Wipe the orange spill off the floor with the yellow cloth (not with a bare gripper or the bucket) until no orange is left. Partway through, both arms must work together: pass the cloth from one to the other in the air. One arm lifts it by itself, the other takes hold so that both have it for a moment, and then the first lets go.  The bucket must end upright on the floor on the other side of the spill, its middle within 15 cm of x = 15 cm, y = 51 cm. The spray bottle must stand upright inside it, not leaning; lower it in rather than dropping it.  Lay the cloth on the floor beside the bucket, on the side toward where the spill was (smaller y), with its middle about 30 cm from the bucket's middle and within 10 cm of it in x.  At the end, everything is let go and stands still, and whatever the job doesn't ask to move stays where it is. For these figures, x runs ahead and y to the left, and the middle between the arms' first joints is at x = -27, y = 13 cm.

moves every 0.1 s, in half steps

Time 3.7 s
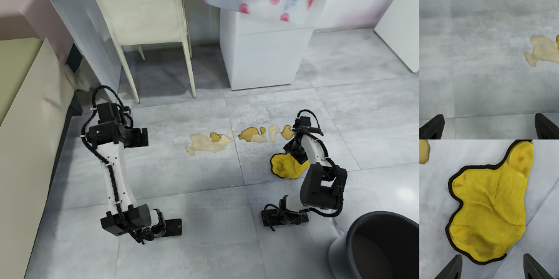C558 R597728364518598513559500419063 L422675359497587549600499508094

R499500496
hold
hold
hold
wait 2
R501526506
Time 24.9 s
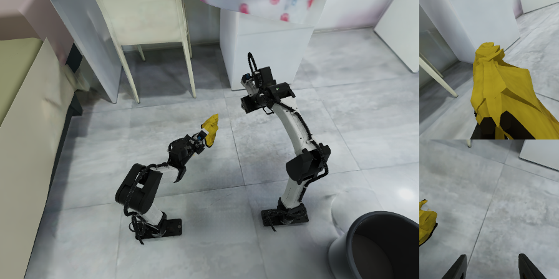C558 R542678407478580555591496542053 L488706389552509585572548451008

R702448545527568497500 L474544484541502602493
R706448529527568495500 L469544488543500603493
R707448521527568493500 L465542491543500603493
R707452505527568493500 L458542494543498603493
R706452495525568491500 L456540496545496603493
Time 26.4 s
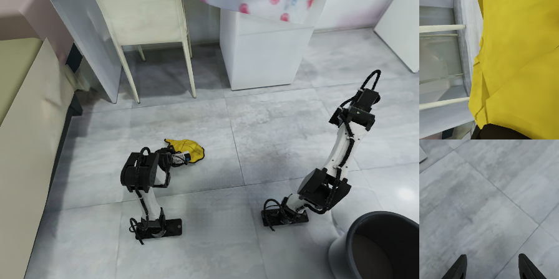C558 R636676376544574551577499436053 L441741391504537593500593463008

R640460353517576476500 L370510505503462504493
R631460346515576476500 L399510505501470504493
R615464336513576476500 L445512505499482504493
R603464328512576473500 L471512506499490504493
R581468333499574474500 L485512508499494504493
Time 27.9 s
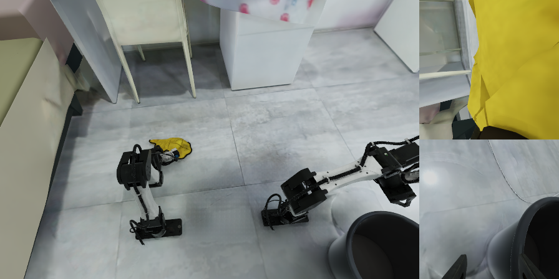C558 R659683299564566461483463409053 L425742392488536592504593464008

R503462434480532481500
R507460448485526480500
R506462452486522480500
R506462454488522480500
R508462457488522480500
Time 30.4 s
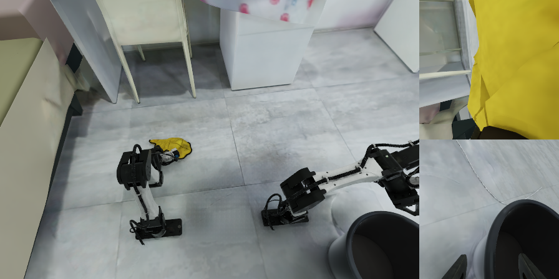C558 R660678291564557448467458415053 L425742392488536592504593464007

hold
hold
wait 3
R494524501 L513470490498504500493
R490548501 L529440480496508499493
R486566496 L549388464494514499493
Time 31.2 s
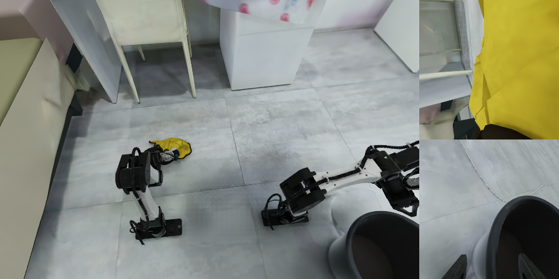C558 R659681291562558447468457415053 L425740391488537592504593463007

R487564490 L569356449492520499493
R494546487503498490500 L577366436482522500493
R498536486504498488500 L578392432472522500493
R502522488503498490460 L560438443468518500493
R504508497503496492460 L543472449468514500493
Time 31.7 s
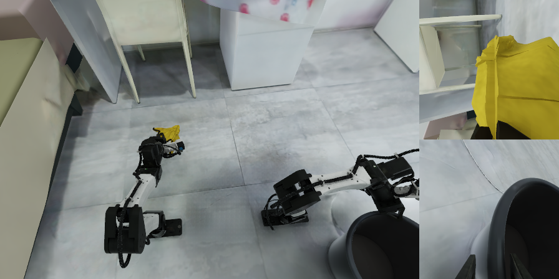C558 R655691287560558445467455417028 L440703384501532595499595468007

R507504505503496492465 L521512462470508500493
R510512513507492495479 L512520471478504501493
R510512513507494495479 L509506481488502500493
R510512513507494495479 L508488489
R509512511505494495490 L507478493
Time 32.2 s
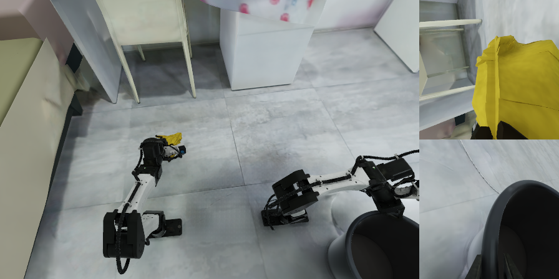C558 R655691287561557445467455417022 L442709381503545589498589455007

R509510511507496495490 L504472497506502499493
R509510511507496495490 L504472497506502499493
R509512511508498497490 L502480498
R509512511508498497490 L502490500
R509512511508498497490
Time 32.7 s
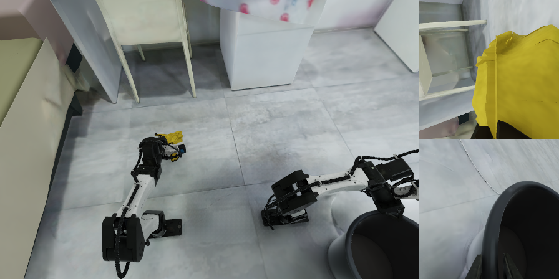C558 R655691287562556445468454417022 L442705380503542590498591458007

R509512511508498497490
R509510511508498497490
R509512511508498497490
R509512509508498497490
R509512511508498497490
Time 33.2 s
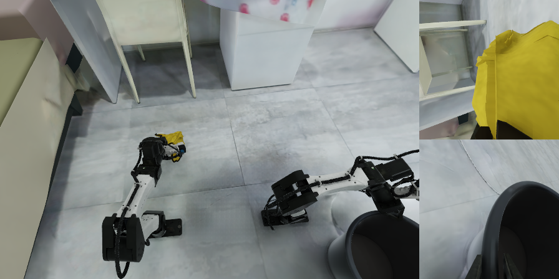C558 R655691287562556445468455417022 L442705380503543590498590457007

R509512511508498497490
R509512511508498497490
R509510511508498497490
R509512511508498497490
R510498530508490497490 L530500490500510500493
R514484550508482497490 L561498482500520500493
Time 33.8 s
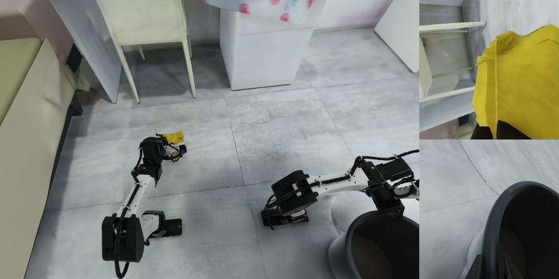C558 R655691287562556445468454417022 L445705380506543590497591458007

R516460591508468497490 L608494464500536500493
R519436628508454497490 L634496451498544502493
R511430673509436495490 L646500437496550501493
R504424696510426489490 L643506428494552503493
R478430709508418489490 L632504419494550503493
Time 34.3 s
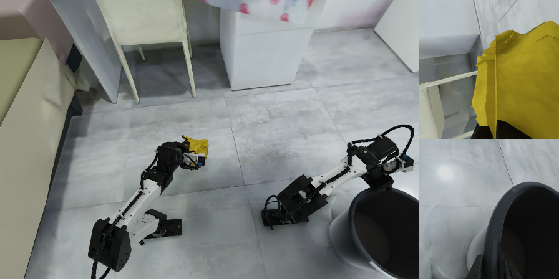C558 R655690315573561471501456410021 L474702369537542583483591462007

R462434709508416487490 L627502410494552503493
R439436700508416487490 L621496397496552503493
R424436694508418487490 L613492390496554503493
R399436682510418485490 L605488379497554504493
R382436676512420485490 L595488373497554504493
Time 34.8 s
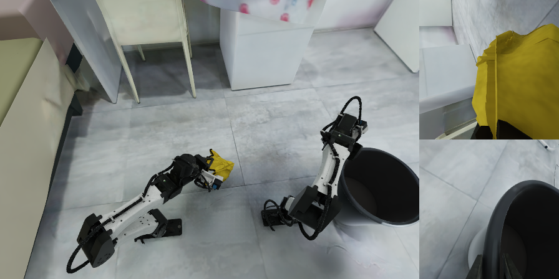C558 R638690352576563513549457424021 L501701346565544561467590470007

R360434657514420488490 L583492362497556504493
R348434643516422488490 L571494358497554504493
R333434621517424490490 L554494350497556504493
R323434604517424490490 L545492347497556504493
R314434582519424492490 L529490344499556504493
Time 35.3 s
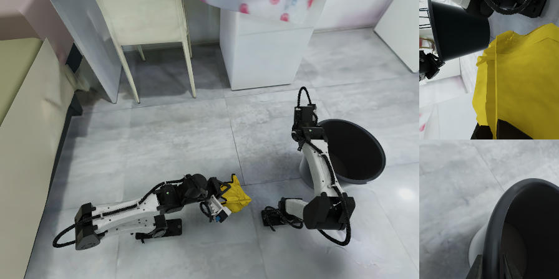C558 R603690376558564551582458460021 L516699315584545529457589486007

R308432563519424494490 L519490341499558504493
R303432539521426497490 L501492339499558506493
R300432520520424499490 L489494339499558506493
R307432499520422501490 L474494345501558506493
R317432482522420503490 L465496352501556506493
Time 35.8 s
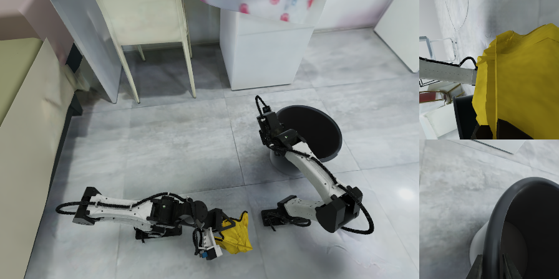C558 R563690379524565572591458507021 L516697280588547490454588506007

R330432471522416505490 L468498389501542504493
R335432466521410507490 L474498420501530504493
R333432470521406509490 L486500466502514502493
R324432475523402509490 L493498491
R305432482522398513490
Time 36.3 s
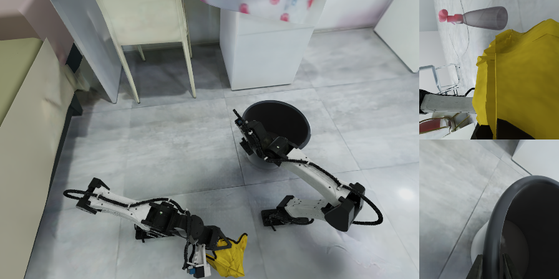C558 R535690371486566573576460551021 L512696266584548475454588514008

R284434484522392515490
R260432482520388519490
R237428473517382520490
R222428453515380522490
R218430436515380524490
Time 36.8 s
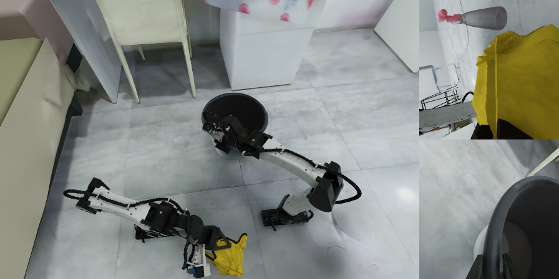C558 R498691372452567557543461582021 L512696266584548475454588514008

R224430419513386524490
R236432407511392524490
R248440394511400522490
R263446388512406520490
R284464381512414520490
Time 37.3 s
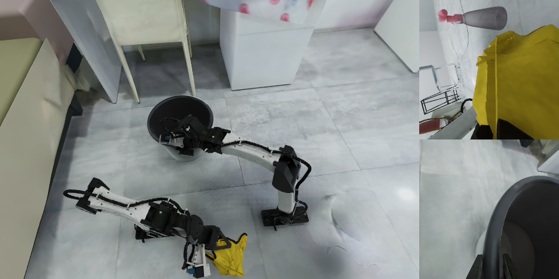C558 R457691362428563528504464593020 L512696266584548475454587514008

R500500500500500500490
R500500500500500500490
R536502491
R527500493497502494490
R522500501499504494490
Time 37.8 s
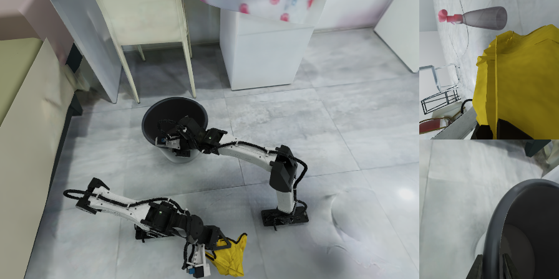C558 R453691360425561524500463593021 L512696266584548475454587515008

R522500501499504494490
R512500487501500496490
R504500472502496498490
R480492451504486499490
R460486434506478501490
R428484418504468501490
R397482406504458501490
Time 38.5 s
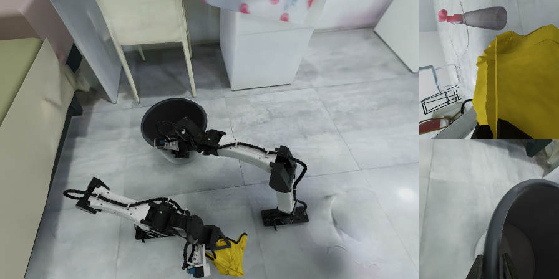C558 R451691358425562524499463593021 L512696266584548475454587515008

R372496400506448503490
R360510397505440507490
R370522400505438507490
R381532408505440505490
R500500500500500500490
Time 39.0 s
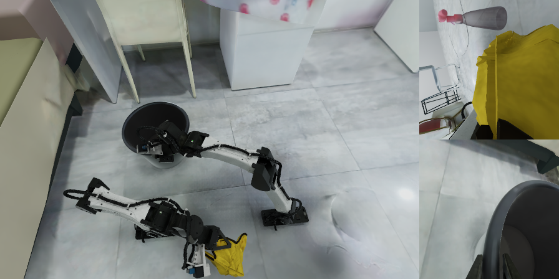C558 R434691353422560515489462592021 L512696266584548475454587515008

R500500500500500500490
R525494491
R535490495
R529490498
R522490499
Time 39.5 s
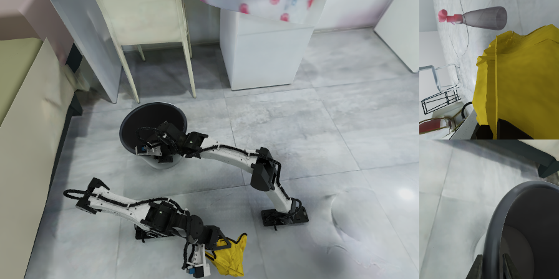C558 R434691352421559514487462591021 L512696266584548475454587515008

R520490499
R518490498
R518490500
R518490500499504496534
R518490498499504496534
R516490500498502498527
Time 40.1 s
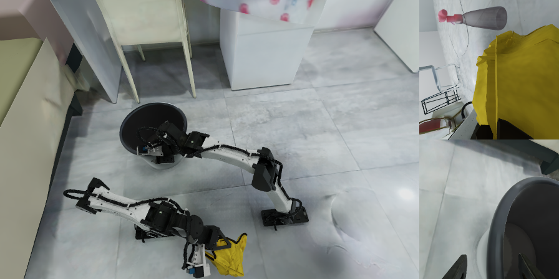C558 R436690351422561513487464592053 L512696266584548475454587515008

R505490505
R497496508
R495502509
R495502507
R495502507
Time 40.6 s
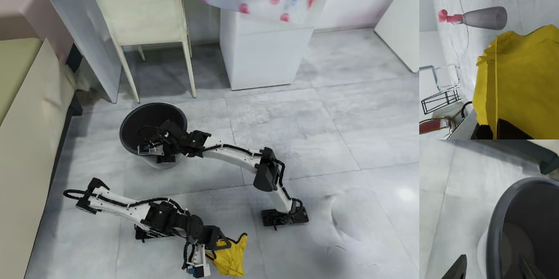C558 R437689351422561513488464592053 L512696266584548475454587515008

R493502505
R511476495
R526450487
R555418483502502502500
R581388482500504502500
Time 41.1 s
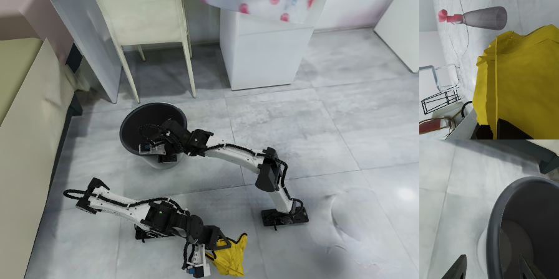C558 R441685350422561514488464593053 L512696266584548475454587515008

R608392508487522506500
R624412539474538511500
R635446562460552511500
R636478570453556508500
R628494567448556509500
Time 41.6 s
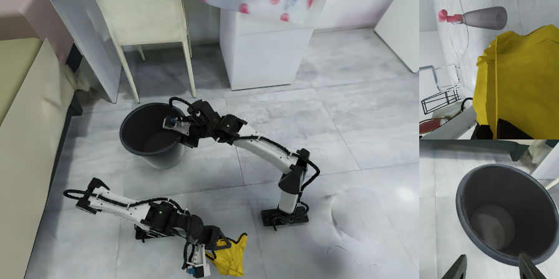C558 R466668362423557528518477596053 L512696266584548475454587515008

R625498561448554511500
R628496553455552508540
R632492552461550505540
R639500549468548500521 L525500523498490498493
R647512548471548494500 L552500547499482496493
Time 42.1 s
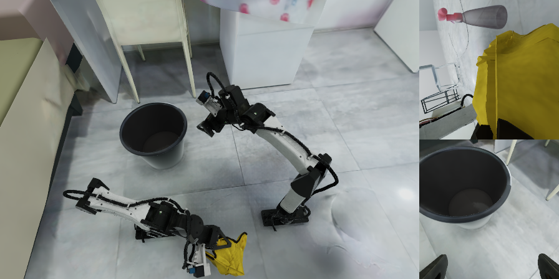C558 R494666379434561544554498584093 L513696268585548477454588513008

R654524543473548490500 L592498585497468490493
R656528539474550486500 L618494602496462483493
R662532527474552486500 L623494619497460479493
R665530520476552487500 L620488627497462475493
R671530504476554487500 L607478639500462470493
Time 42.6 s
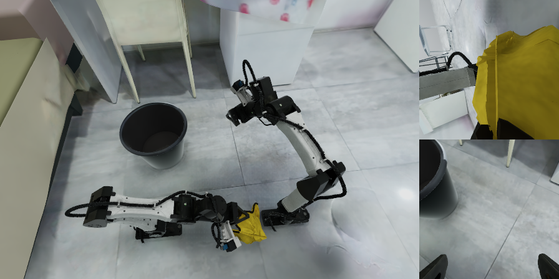C558 R527668389455570555580504560093 L532702294588547505453588499008

R672528495476556487500 L598480646502462468493
R670528478474556486500 L579492654504464468493
R670530466472558486500 L566500660504464470493
R668534448469560488500 L547506666506464473493
R664536433469560490500 L535506666508464473493
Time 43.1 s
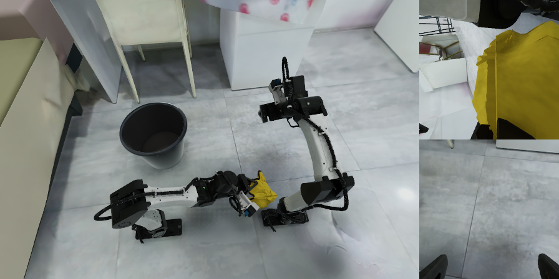C558 R563671388483579559597504523093 L543707328586538533464592488008

R656534420469560492500 L516510668510466473493
R646530414469558494500 L504516668510466473493
R611528426473546494500 L484522665511466475493
R579526440476534497500 L473526662513466478493
R536522458482516498500 L458534650513468478493
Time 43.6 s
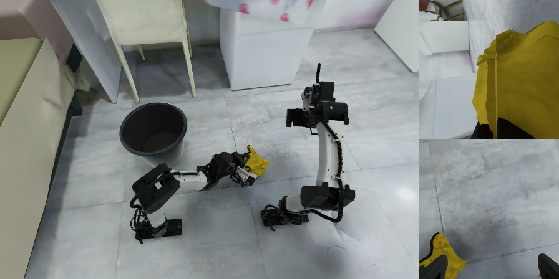C558 R587674378503585552600502491093 L540714359578530555474595484008

R514516472486508500500 L447542642513468478493
R503512478488504500500 L440550621508472487493
R501510480490502499500 L436552602501474494493
R502508482492502499500 L434556586496476497493
R502508484492502499500 L430576575490478503493
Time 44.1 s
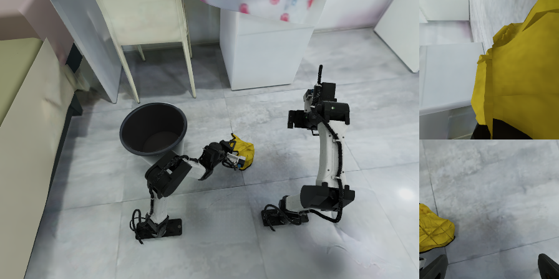C558 R589675375505587549599501488093 L525725386564526573482597482008

R502506486494502499500 L422596570485478506493
R501504490 L416602568483476508493
R501502494 L430588557487480506493
L441576547489484505493
L466552526492490501493
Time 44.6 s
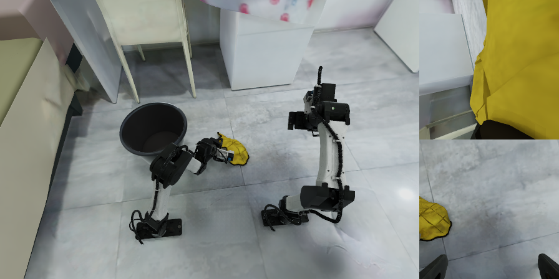C558 R589676374506588547599500488093 L510739399551535579480594471008

L483536510496496499493
L494528499
L497528496
L497530496
L497530496
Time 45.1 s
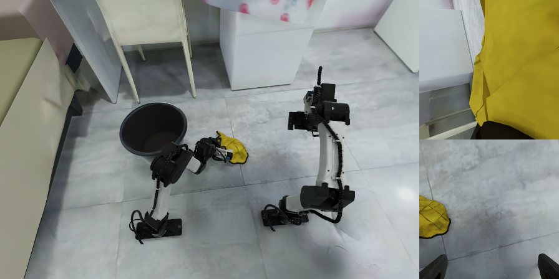C558 R589676374506588547599500488093 L509740400550535579480594471008

L497528496
L497518496
L497510496
L497506496
L497508496
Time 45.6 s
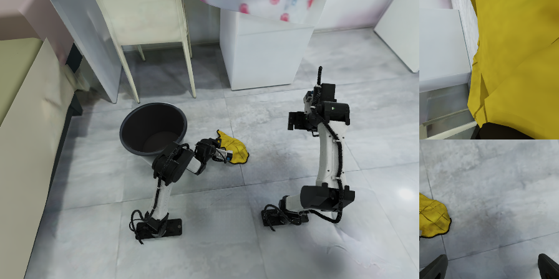C558 R589676374506588547599500488093 L509742400550535579481594471008

L497508496
L499508494
L499508494
L499508494
L501506494
L501504496
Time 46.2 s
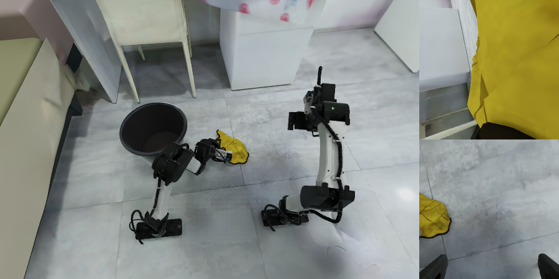C558 R589676374506588547599500488093 L509742400550535579481594470008

L501504496
L500502498
L500502498
hold
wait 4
L483506508491496505493
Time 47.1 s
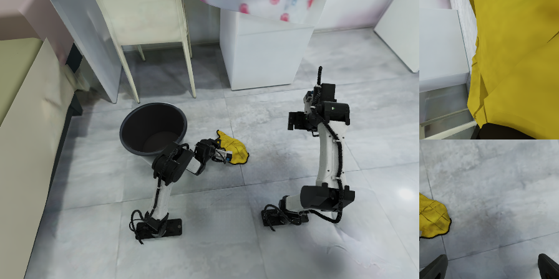C558 R589676374506588547599500487093 L509743400550536579481593470008

L466510516483492510493
L457514521478488513493
L456506524478488513493
L475486521487492510532
L486472514493494505532
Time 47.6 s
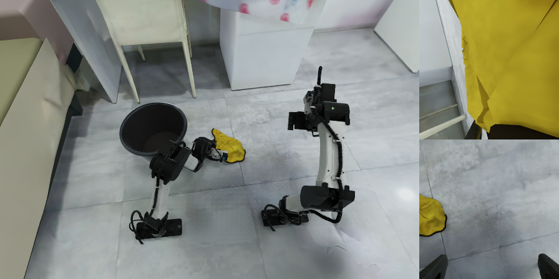C558 R589676374506588547599500487093 L502749402544548576477588458026

L493466509497496504523
L493472505
L490468499
L487464494
L472446466
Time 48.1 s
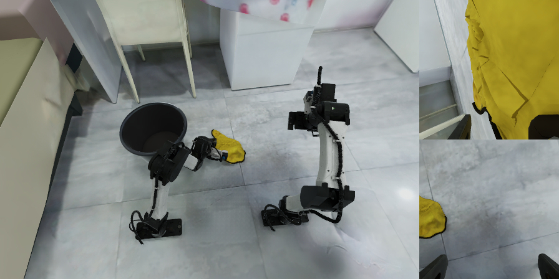C558 R589676374506588547599500487093 L501748400543550575476587456038

L458430440
L459406412499498496532
L469390399497498492532
L499384383484500482517
L524386368473502476500
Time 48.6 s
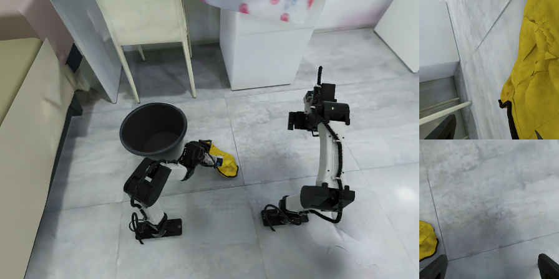C558 R589676374506588547599500487093 L496730382546548574481587455070

L546400353461504473500
L545418343453504476500
L542438338443502476500
L541440340436502477500
L548428347435500475500
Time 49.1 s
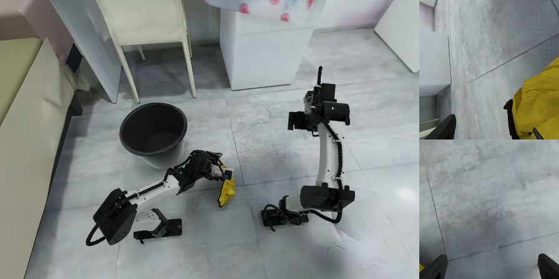C558 R589676374506588547599500487093 L509713352563556555491575435070

L554416350435498473500
L555418344435500471500
L553422342437500472500
L551422341439500476500
L553416346442500480500
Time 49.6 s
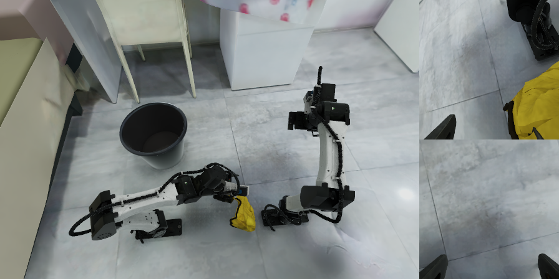C558 R589676374506588547599500487093 L523704322574561529493549413070

L554412350448502485500
L556420354449502491500
L556438354452504498500
L556444354454504500500
L560444355456504498500
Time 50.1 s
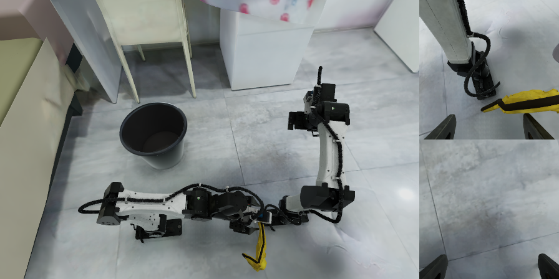C558 R589676374506588547599500487093 L539691285579561496483517403070

L565444357458504496500
L571448360470500496500
L577450363483496494500
L585448364491494491500
L587448372494490487500
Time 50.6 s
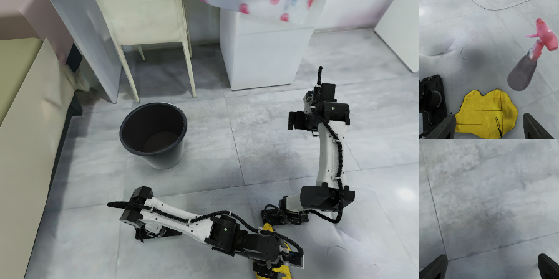C558 R589676374506588547599500487093 L555688252577560480474501403070

L591450379496488487500
L592452381498488488500
L588454387500490488500
L579462391501490490500
L554472426503490494500
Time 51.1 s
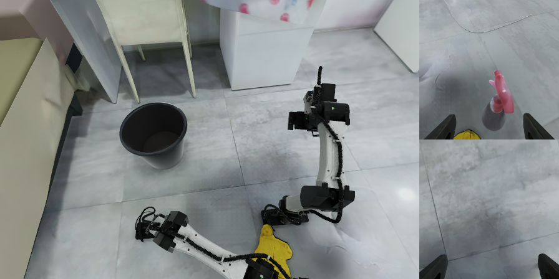C558 R589676374506588547599500487093 L575683223581553476473498404070

L532480456504490499500
L507488493506488501500
L499484510506488501500
L494484515508490501500
L494482511506492499500
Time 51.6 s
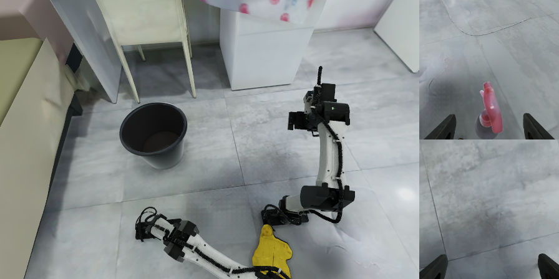C558 R589676374506588547599500487093 L579683219582553478475498403070

L495482509506492499500
L495486509506494499500
L495486507504494499500
L496492503
L498496502
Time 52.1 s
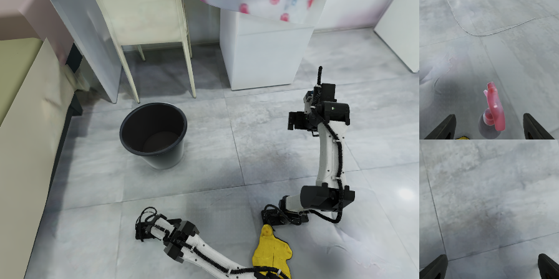C558 R589676374506588547599500487093 L578681220582554481478500402070

L498496500
hold
hold
hold
L510536485501492508500
L518570474504480515500
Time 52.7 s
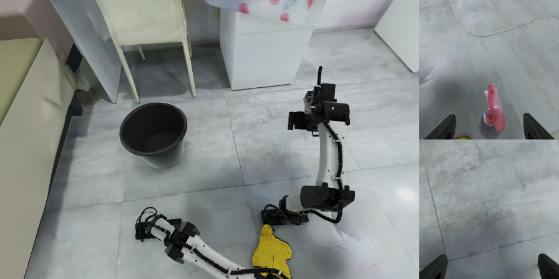C558 R589676374506588547599500487093 L579681219583553483480500402070

L522594471504478517500
L515612480506480519500
L510602499506486515500
L517574510501490506500
L514540514500494500460
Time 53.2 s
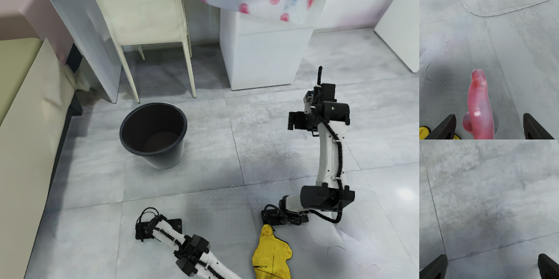C558 R589676374506588547599500487093 L581700214578562492488502401061

L513522510498496498460
L511500506497496494460
L512496504497498494468
L511496506497498496469
L511494506495498495469
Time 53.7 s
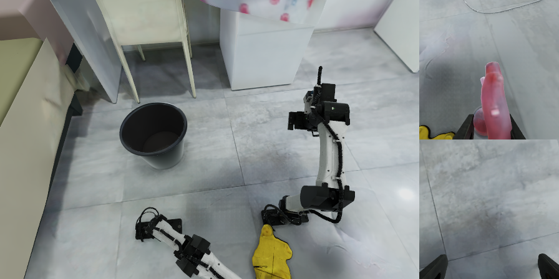C558 R589676374506588547599500487093 L582702215578562493489503401032

L508496501497500496469
L506496501
L500496500
L496496501
L494496499
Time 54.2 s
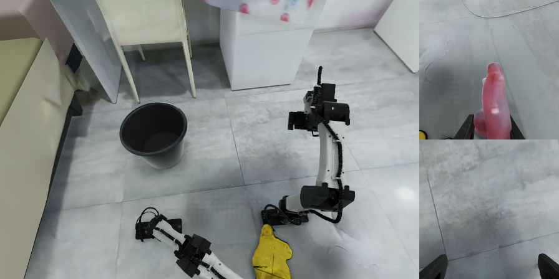C558 R589676374506588547599500487093 L584702215580560493490502401031

L492496501
L492496501
L492496501
L494496501
L494496501
L494496501
L494496501
L494496501
